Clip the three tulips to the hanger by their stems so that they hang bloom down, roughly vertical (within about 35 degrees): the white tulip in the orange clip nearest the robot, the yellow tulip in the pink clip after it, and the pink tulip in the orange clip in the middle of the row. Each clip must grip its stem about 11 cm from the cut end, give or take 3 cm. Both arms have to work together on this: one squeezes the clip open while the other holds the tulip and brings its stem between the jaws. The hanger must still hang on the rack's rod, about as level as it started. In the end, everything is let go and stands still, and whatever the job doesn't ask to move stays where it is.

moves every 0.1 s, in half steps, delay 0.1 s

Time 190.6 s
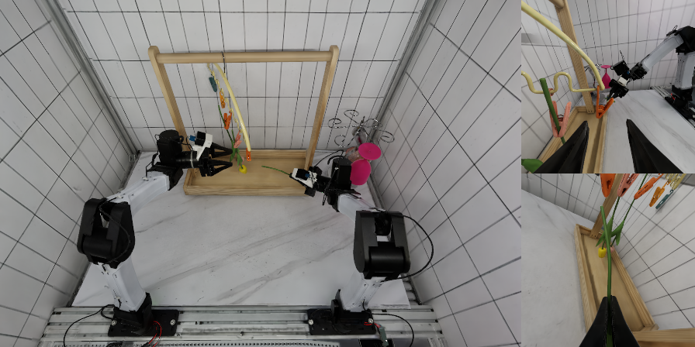C550 R529674396420525554535447577003 L478644390600501506506510401050

hold
hold
hold
hold
hold
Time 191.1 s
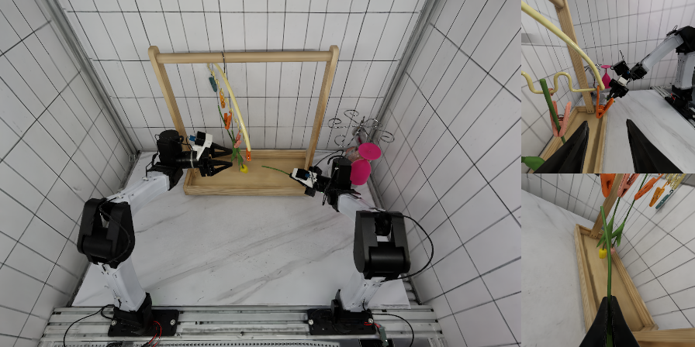C550 R529674396420525554535447577003 L478644390600501506506510401050

hold
hold
hold
hold
hold
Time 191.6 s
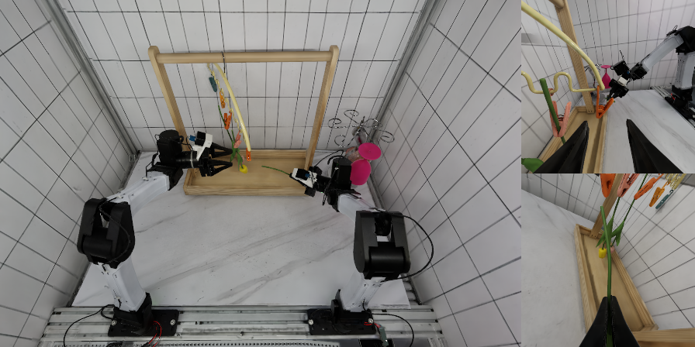C550 R529674396420525554535447577003 L478644390600501506506510401050

hold
hold
hold
hold
hold
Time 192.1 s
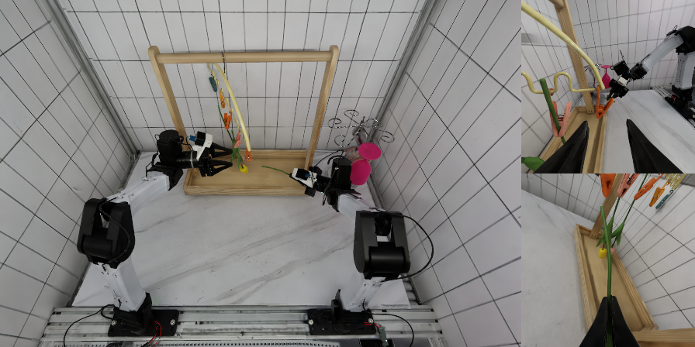C550 R529674396420525554535447577003 L478644390600501506506510401050

hold
hold
hold
hold
hold
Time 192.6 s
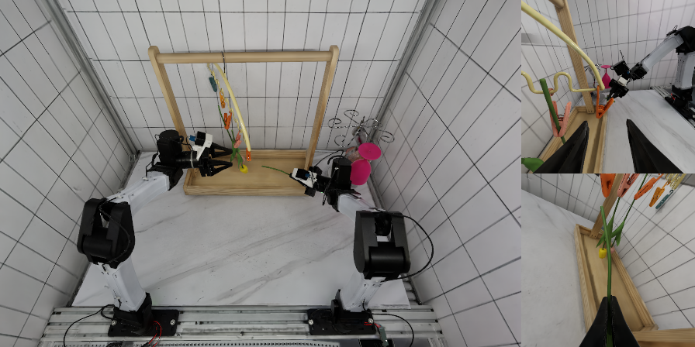C550 R529674396420525554535447577003 L478644390600501506506510401050

hold
hold
hold
hold
hold
hold
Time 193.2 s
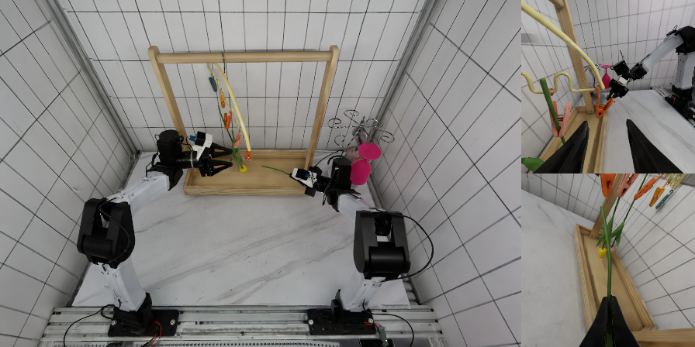C550 R529674396420525554535447577003 L478644390600501506506510401050

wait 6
R496520483489504495498 L502502501512496500500
R491538469478506493498 L502502501522494502500
R479546461465512495498 L502502504532490501500
R467546463457516497498 L503498507538488503500
R446528485460508503498 L503496507538488503500
R435510509468500510498 L505494508537490502500
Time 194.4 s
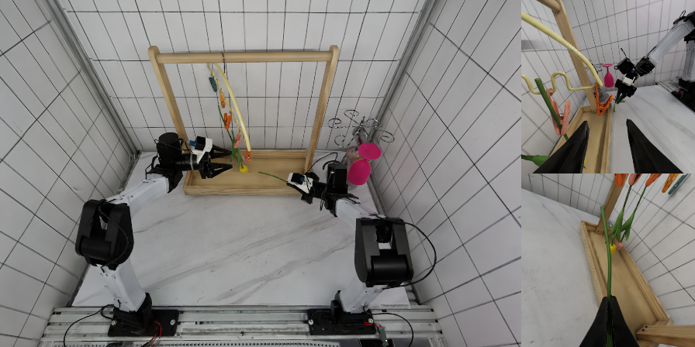C550 R525679390422534553537457582003 L478646389600502509509522403050

R426494527477490518498 L506494506528492501500
R421484540482484524498 L507494504519496500500
R432490533486482522498 L507494504512496500500
R426482524488478530498 L508494503507498500500
R420472519490476539498 L508494503506498499500
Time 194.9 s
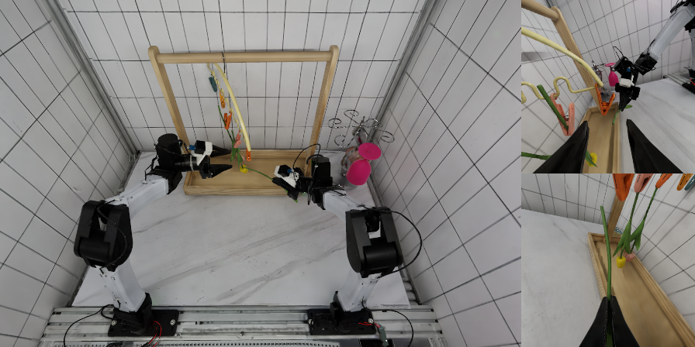C550 R512677393415532543534470589003 L477646390599502512511533406050

R434474515494480532498 L506494501
R434468511494478536498 L506494501
R434456511496476540498 L506494501
R446462511498480534498 L508496503
R449462506499478532498 L508496503
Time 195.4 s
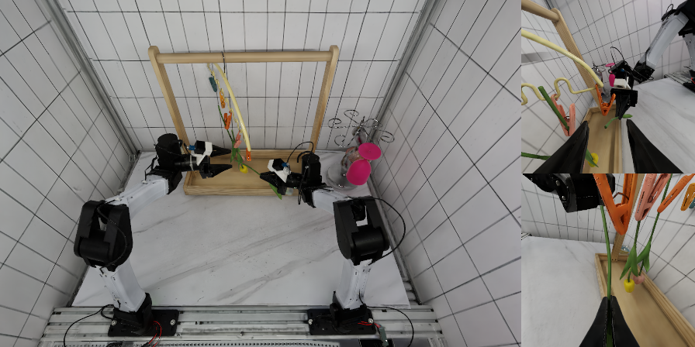C550 R500673395406515531528480594003 L477645390599501512511534406050

R455458505500478531498 L508496503
R457458509503478530498 L506496501
R461466506502478527498 L506496501
R469472504502482523498 L505496503
R474476505502484520498 L505498503
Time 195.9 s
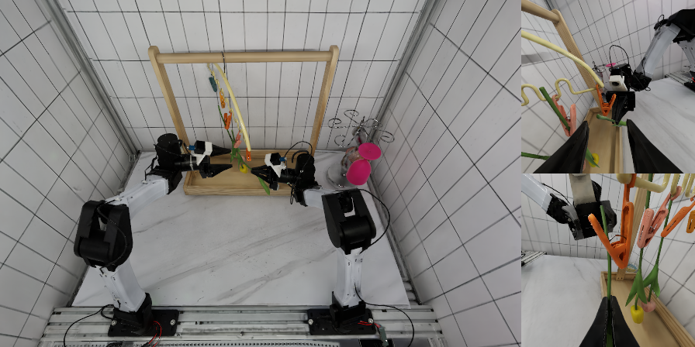C550 R493666395402498519519484597003 L477645390599501513511534407050

R478480505501486517498 L505498503
R482490506500490512498 L503498502
R482496506498492511498 L503498502
R481496507498492511498 L503498502
R479498511498490511498 L506498501
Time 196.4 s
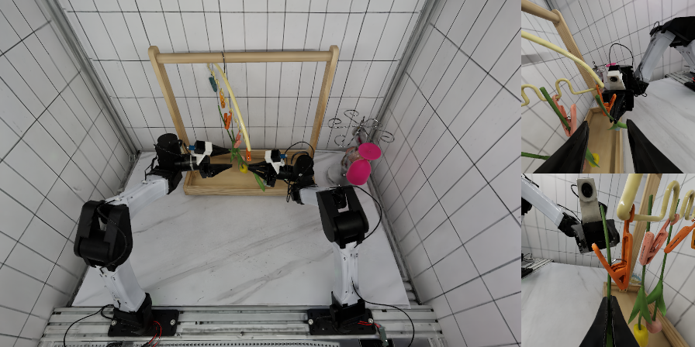C550 R490661395401489511513482598003 L477645390599501513512534407050

R482504510496492510498 L506498501
R488510509496496507498 L503498502
R490514508495498504498 L504498500
R490514508 L504498500
R491518511494500501498 L504498500
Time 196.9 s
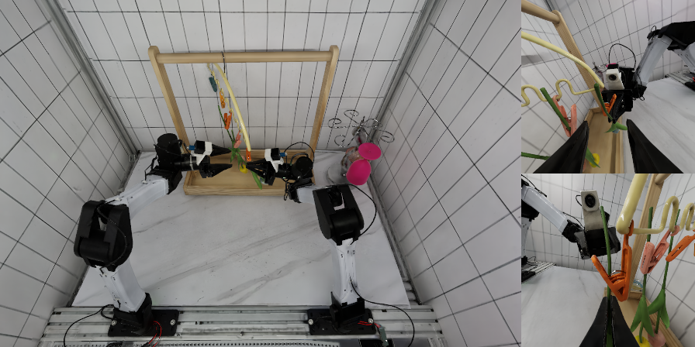C550 R489658395401484507510481598003 L477645390599501513512535407050

R490520513493500500498 L504498500
R490520513493500500498 L504498500
R490520513493500500498
R490520513493500500498
R490520513493500500498
R490520513493500500498
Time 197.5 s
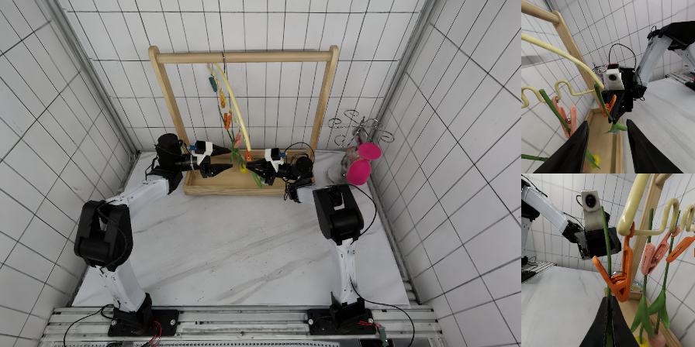C550 R489658395401484507510481598003 L478645390599501513512535407050

R493520512493500500498
R496514510
R499506506
R500498504
R500498504
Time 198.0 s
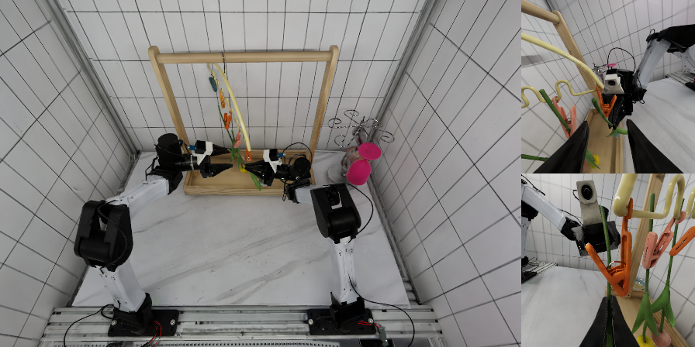C550 R488661395401485506509484598003 L478645390599501513512535407050

R500498504
R500498504
R500498504
R500500504
R500500504
R500502504
R501502503
R501502503
R501502503
R501502503
R504502505 L526502504502500501506
R505504503 L547504508502500501506
R508504503 L553504509
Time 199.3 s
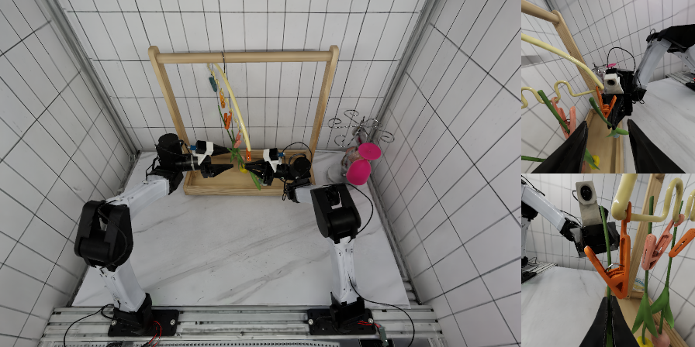C550 R487661396401485507509484598003 L479644390599501513512535407054

R508504503499500497498 L549510516
R510504504 L538520522499498502500
R511506502 L533520523
R509504501 L528518522
R508504498 L522516518
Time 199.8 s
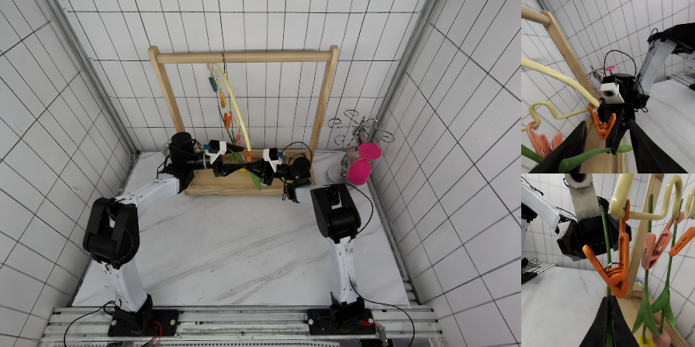C550 R487661396401485507509485598003 L489644390599500511510537408055

R508504498 L521516515
R508504498 L518516516
R510504499 L518518516
R510504499 L517518515
R508504498 L515518514
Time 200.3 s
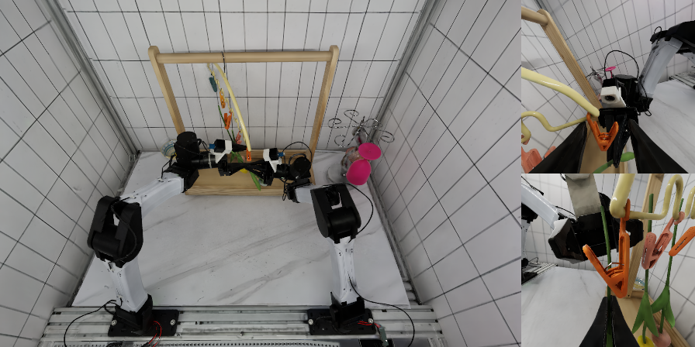C550 R488661396401485507509484598003 L492643391599500511511538408055

R507504500 L512518515
R506504499 L510518514
R506504499 L506518513
R506504499 L504520512
R506504499 L504518512
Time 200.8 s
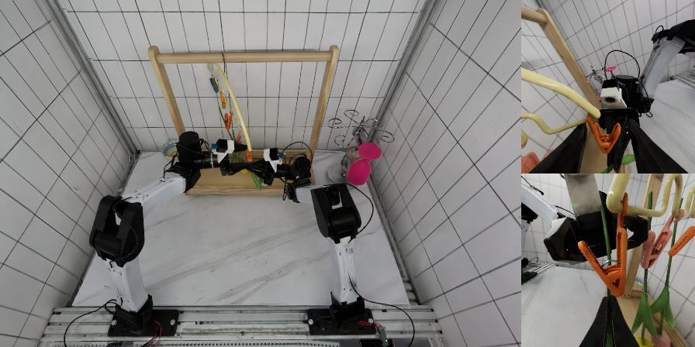C550 R488661396401485506509484598003 L494643391599500512511538408055

R506504499 L504518512
R506502499 L504518512
R504502498 L504520512
L504520512
L504518509
L503512507
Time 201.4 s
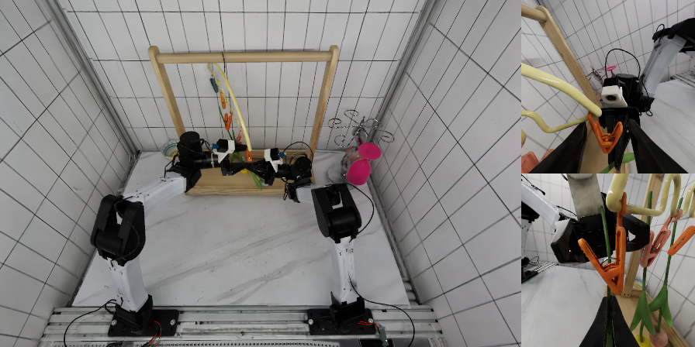C550 R488661396401485506508484598003 L494644392599500512511538408055

L503512507
L503512507
L502512504
L502510504
L502510504
R500496500 L502510504
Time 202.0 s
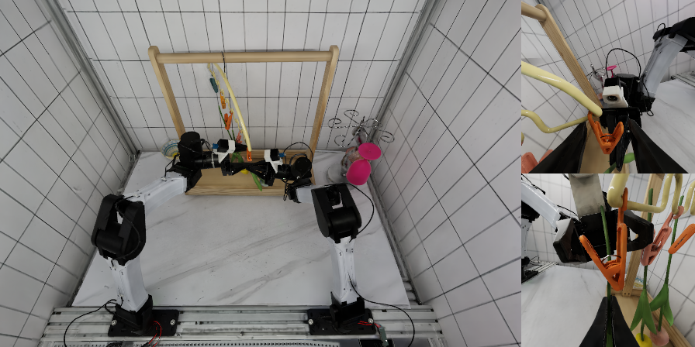C550 R489662396401486506508484598003 L494644392599500512511537408055

R500496500 L502510504
R500496500 L502510504
R500496500 L501508503
R500496500 L501506503
R500496500
R500496500
R500496500
R500496500
R500496500
R500496500 L499496497497500501495
R500496500 L499494494496500500495
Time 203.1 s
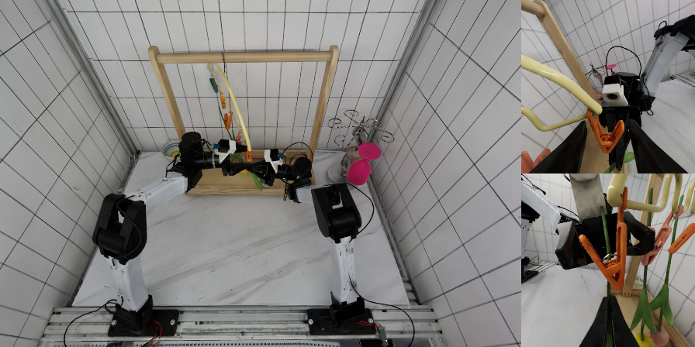C550 R489662396401486506508485598003 L494646392599501512511536407055

R500496500 L499492497485500498487
L499492502474500496489
R500496500 L499492506464500494481
L497494508457500494486
L497496508467500496478
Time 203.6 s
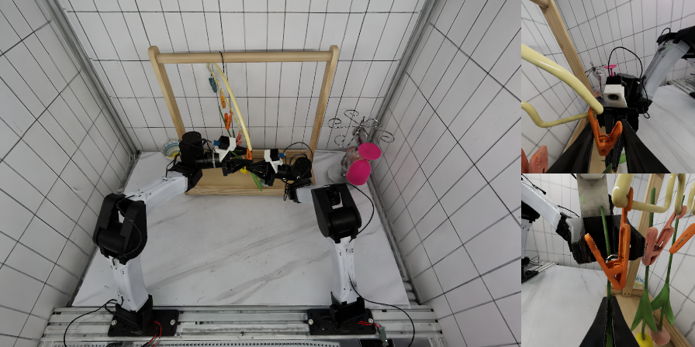C550 R489662396401486506508485598003 L495645393599501513512525404033

L497498501480502497484
L498500499488502500490
L498502496493502500494
L498504496494504499494
L498504496496502500494
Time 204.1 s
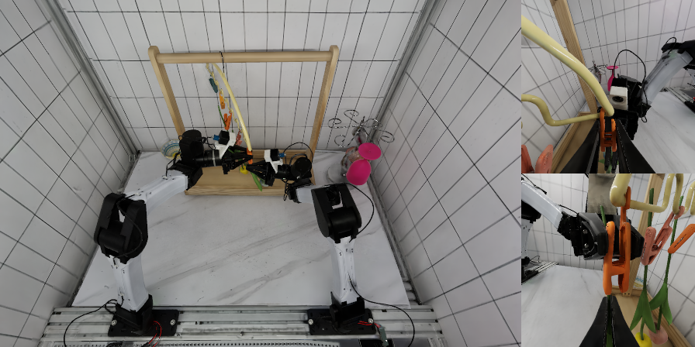C550 R489662396401486506508484598003 L495644394599501513513516402020

L498504496496502500504
L498504496
L498504496
L498504496
L498504496
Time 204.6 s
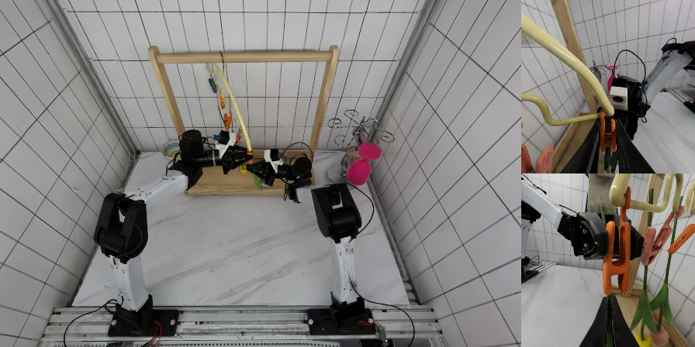C550 R489662396401486506508484598003 L495644394599501513513515402020

L498504496
L499504497
L500504496
L500504496
L500504496
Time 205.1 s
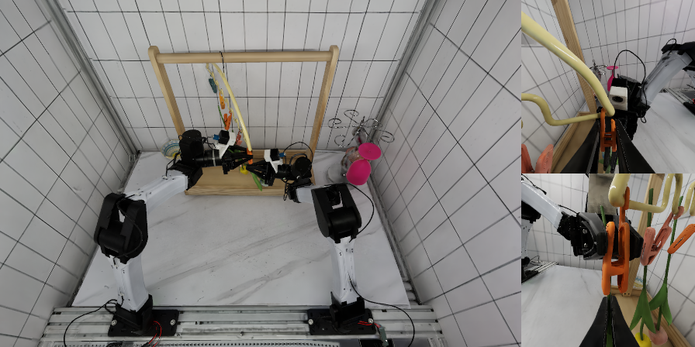C550 R489662396401486506508484598003 L495644394599501513513514402019

L500504496
L499504497
L499504497
L499504497
L500504496
L500504496
L500504496
L499504497
L499504497
L500504496
L499504497
L499504497
L500504496
L499504497
L499504497
R501496498503500499498 L499504497
R505496496506500501498 L499504497
R509496496507498500498 L499504497
R514500497507498500498 L499504497
R520502498 L499504497
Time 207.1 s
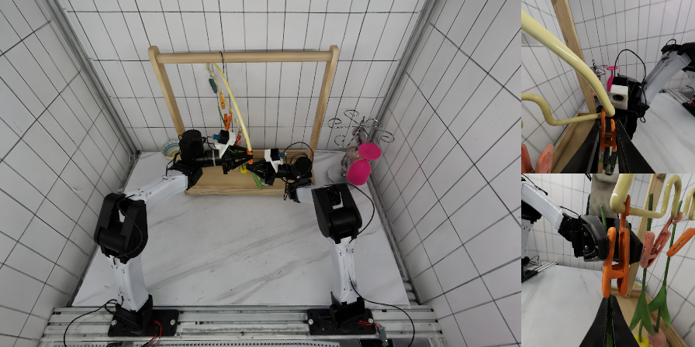C550 R489661396401485506509483598003 L495644394599501513513514402019

R523502498502496497498 L501504498
R517504496 L501504498
R513506494 L501504498
R510504495 L501504498
R510502495 L501504498
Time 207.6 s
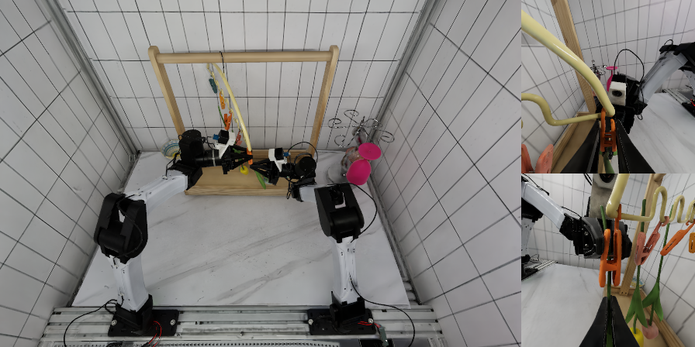C550 R492661396401486506509481598003 L495644394599501513512514402019

R512502496 L501504498
R509502496 L500504500
R505504496 L500504500
R503504495
R501504494
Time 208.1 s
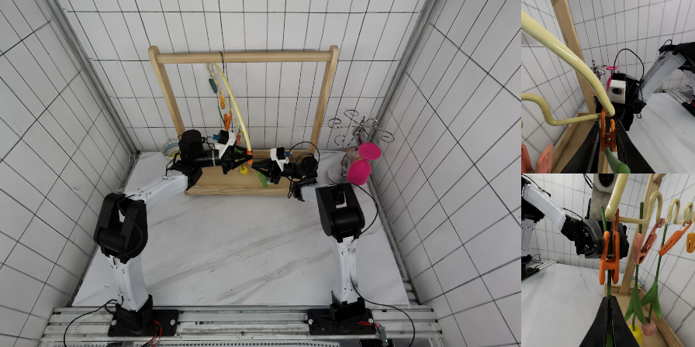C550 R494660396401486506508481598003 L494644394599501513512514402019

R500506496
R502506497
R502506497
R502506497
R502506497
R502506497
R502506497
R501506498
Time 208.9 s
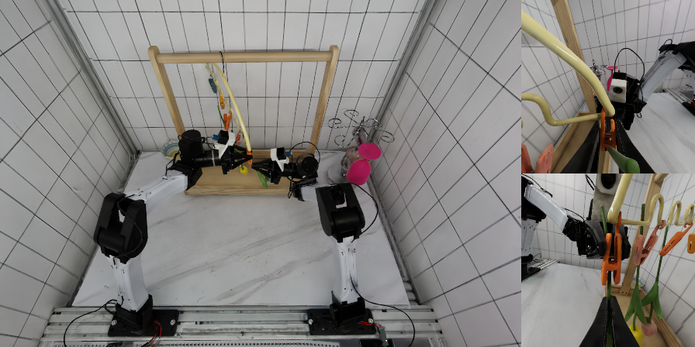C550 R494660396401486505507481598003 L494644394599501513512514402019

R500506500
R500506500
R500506500
R500506500
R499506502
R499506502
R499506502
R499506502
R499506502
R499506502
R499506502
R499506502
R499506502
R499504502
R497502501496500500498
R497504501
R494504501
R496502502
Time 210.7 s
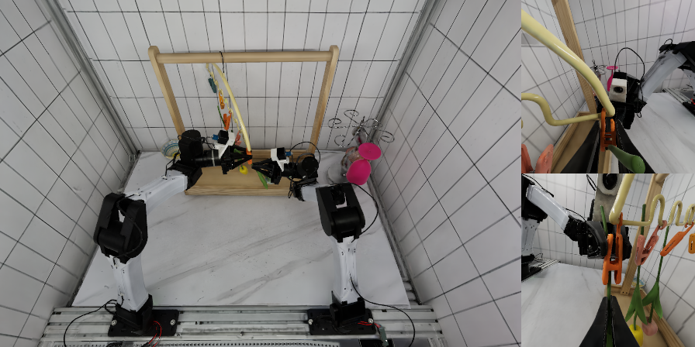C550 R494660396401487504507481598003 L494645394599501513513514402019

hold
hold
hold
R497502501
R496502500496500500498
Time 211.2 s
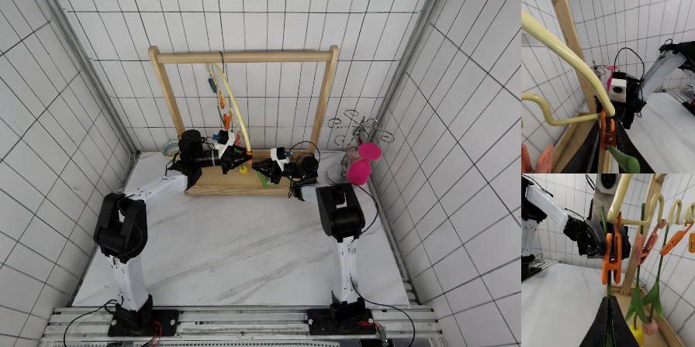C550 R494660396401487504507482598003 L494645394599501513513514402019

hold
hold
hold
hold
hold
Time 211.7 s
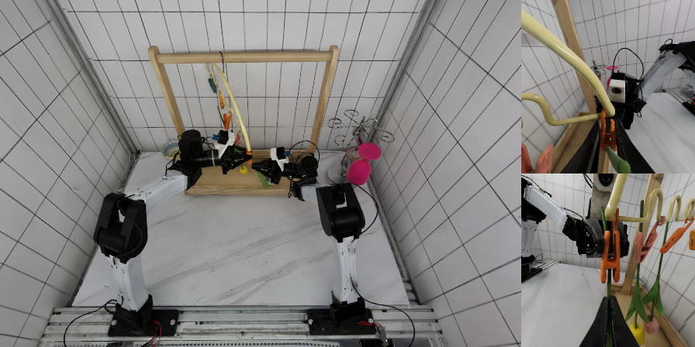C550 R494661396401487504507483598003 L494645394599501513513514402019

R497498498
R497498498
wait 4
L500500500500502500532
L500500500500502500532
L499494502503500499519
L496480507509496496500
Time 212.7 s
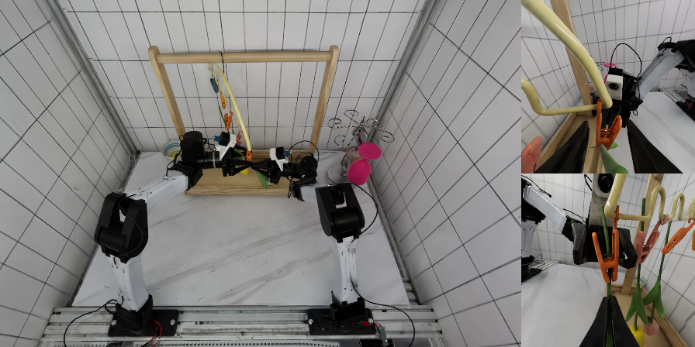C550 R493661396401487505507483598003 L495648393599504510510508401049

L496472507515496495500
L496468510516496493500
L498464503519496493507
L498464496519496493507
L498464496519496493500
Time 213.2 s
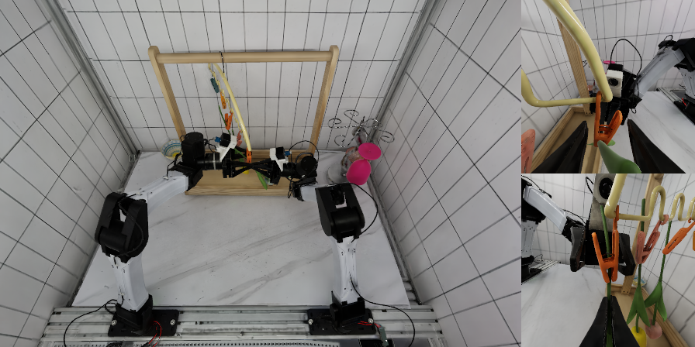C550 R493661396401487505507483598003 L495650392599505510510505401054

L497454498521494492500
L496444502524494491500
L496444502524494491500
L496444502524494491500
L496442502522494490500
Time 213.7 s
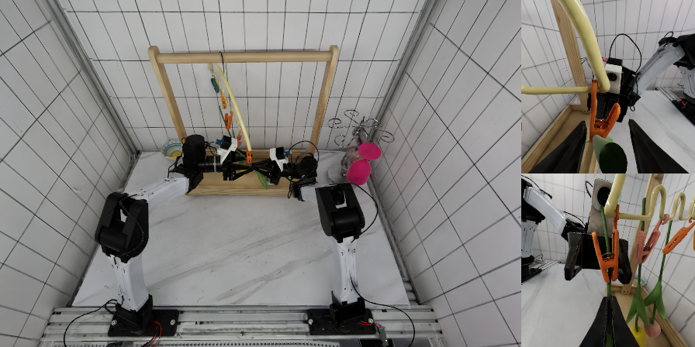C550 R493661396401487505507484598003 L495652392599506510509504400056

L496442502522494490500
L496444502522494490500
L496444502524494491500
L496444502524494491500
L496444502524494491500
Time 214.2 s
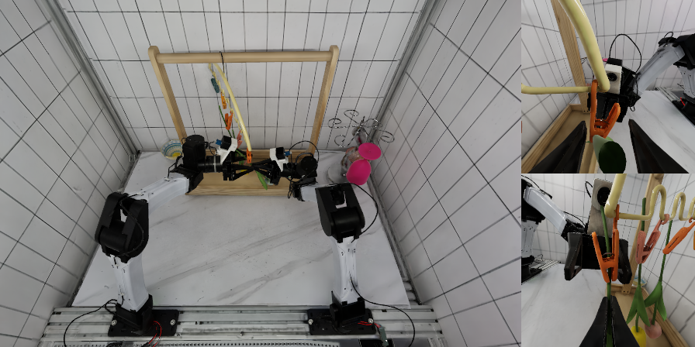C550 R493661396401487505507484598003 L495652392599506510509504401056

L496444502521494492500
L496442502521494492500
L496444502521494492500
L496444502521494492500
L496444502522494490500
L496442502522494490500
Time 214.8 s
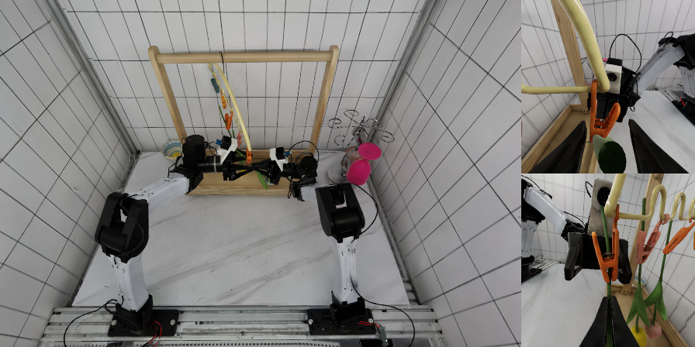C550 R493661396401487505507484598003 L495652392599506510509504401056

L496442502524494491500
L496442502523494493500
L496444502523494493500
L496444502521494492500
L496442502521494492500
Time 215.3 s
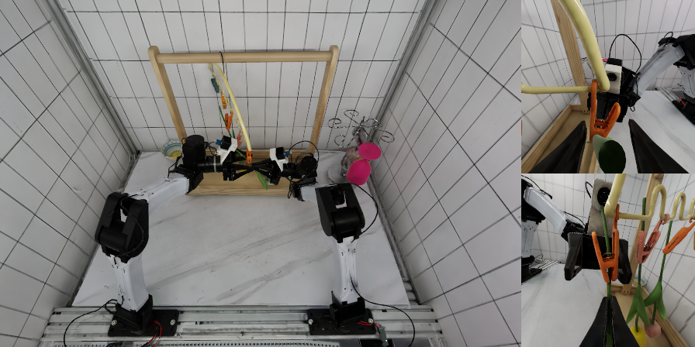C550 R493661396401487505507484598003 L495652392599506510509504401056

L496444502521494492500
L496444502521494492500
L496444502521494492500
L496442502521494492500
L496444502521494492500
L496444502521494492500
L474444500521494492500
L450444497521494492500
L423444495523494493500
L403440494524494491500
L407438494526494493500
L412436490526492493500
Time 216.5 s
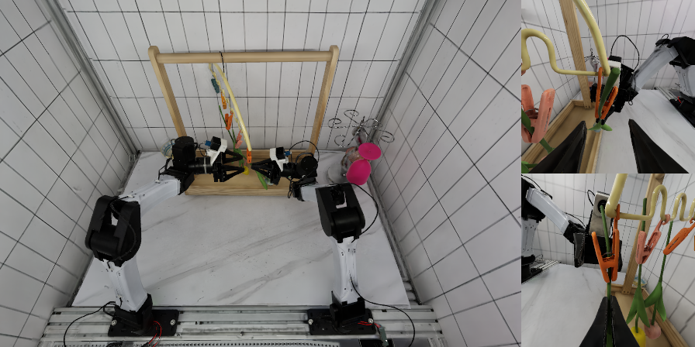C550 R493660396401487504506483598003 L485652391599505512512502401056

L417434486526490495500
L423436487525488494500
L431436490525486497500
R502500501500500500538 L453444492524490496500
R502500501500500500538 L470452495521492497500
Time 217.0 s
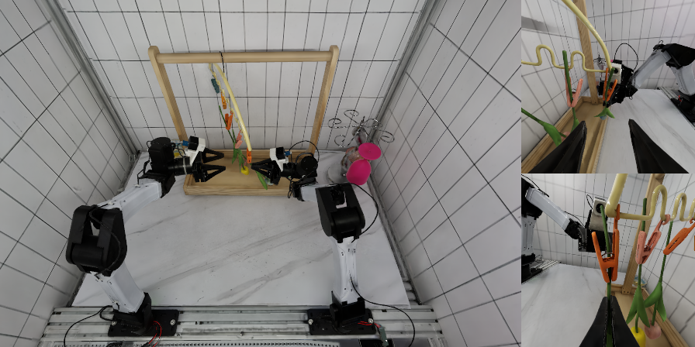C550 R493660396401487504506483598010 L471648389598504519519504402056

R518500502500508500524 L480458497520496498500
R535500501502516501500 L484458499520496498500
R561500500502526501500 L486456500521496497500
R581500506504532500500 L486456500521496497500
R569500510506528499500 L486456500521496497500
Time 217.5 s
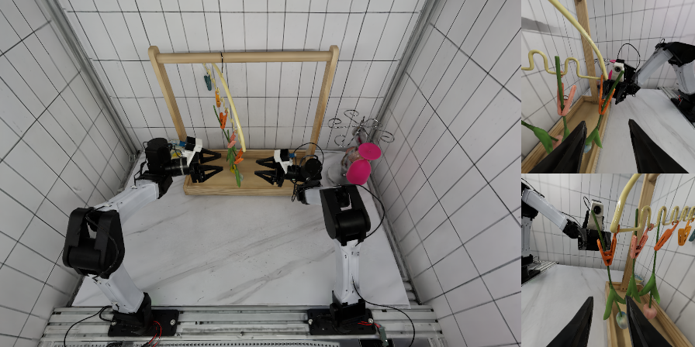C550 R499660394402487512513485598040 L469648389598504519519504402056

R560502509506522499500 L486456500523496498500
R547506508503516499500 L486456500523496498500
R543512503501514498500 L486456500521496497500
R538510503503512499500 L486456500521494497500
R527504503506508499500 L486456500521496497500
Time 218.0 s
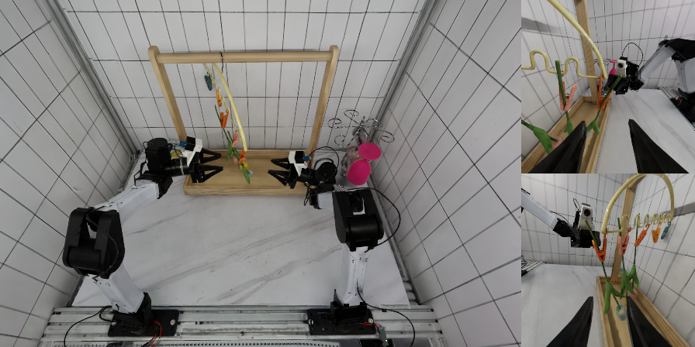C550 R510660395404487525526485595040 L469648389598504519519504402056

R520500503506506499500 L485454502523494498500
R516502501506504499500 L486452503523494498500
R522502499504506498500 L486452503523494498500
R523504500503506499500 L485452502523494498500
R522504499503506499500 L485452502523494498500
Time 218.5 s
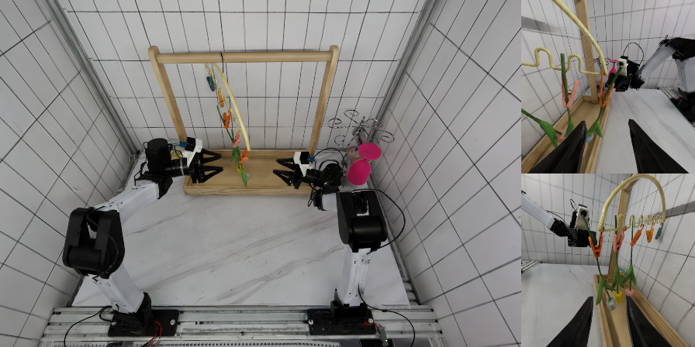C550 R515660395405487528530485594040 L469648388598504519519504402056

R516504501 L486452503523494498500
R516504501 L486452503523494498500
R512502500 L485452502523494498500
R507502500 L486452503523494498500
R504504498 L486452503523494498500
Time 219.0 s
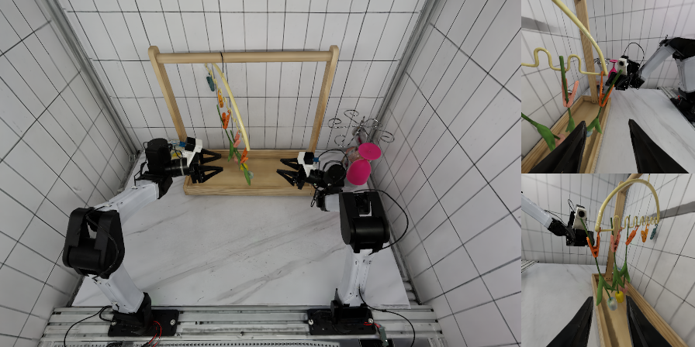C550 R517660395406487531532484593040 L469648388598504519519504402056

R501504498 L486452503523494498500
R501504498 L486452503523496498500
R501506498 L486452503523496498500
R501506498 L487456502521496497500
R501506498 L489458503520496498500
